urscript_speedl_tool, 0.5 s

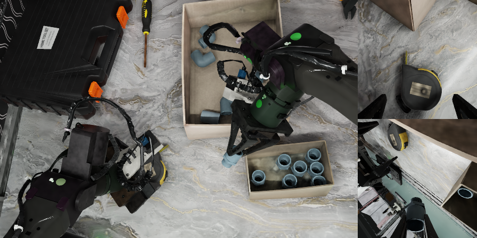R 0 713 215, -54 71 -44, 76 64 9, 23. L -201 808 205, 39 86 32, 59 3 -80, 94. Camera 868, -14 92 36, 99 15 0

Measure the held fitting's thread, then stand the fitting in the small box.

speedl(in_tool([0.000, 0.000, 0.000, 0.00, 0.00, 0.00]), a=5) # right
rq_move(223) # right
speedl(in_tool([-0.029, 0.013, 0.047, -0.08, -0.14, -0.05]), a=5) # left
rq_move(0) # left
